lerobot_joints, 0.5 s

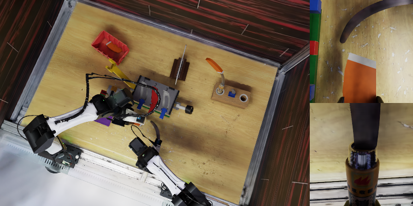R joints 62 83 47 -60 -9 67, 67 -114 59, -18 0 -98, -7 -100 2, 22. L joints -40 94 65 -41 22 46, 238 25 113, 0 -49 -87, -100 0 0, 31. Camera 69 -144 1469, 20 7 -98, 33 -94 0
{"right_j1.pos": 62.5, "right_j2.pos": 83.3, "right_j3.pos": 47.4, "right_j4.pos": -59.5, "right_j5.pos": -9.1, "right_j6.pos": 66.8, "right_grip.pos": 24, "left_j1.pos": -40.2, "left_j2.pos": 94.2, "left_j3.pos": 65.3, "left_j4.pos": -41.0, "left_j5.pos": 22.3, "left_j6.pos": 46.4, "left_grip.pos": 33}

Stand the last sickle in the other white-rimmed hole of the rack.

{"right_j1.pos": 62.4, "right_j2.pos": 82.3, "right_j3.pos": 48.4, "right_j4.pos": -60.4, "right_j5.pos": -9.1, "right_j6.pos": 66.9, "right_grip.pos": 0, "left_j1.pos": -40.2, "left_j2.pos": 94.2, "left_j3.pos": 65.3, "left_j4.pos": -41.0, "left_j5.pos": 22.3, "left_j6.pos": 46.4, "left_grip.pos": 0}
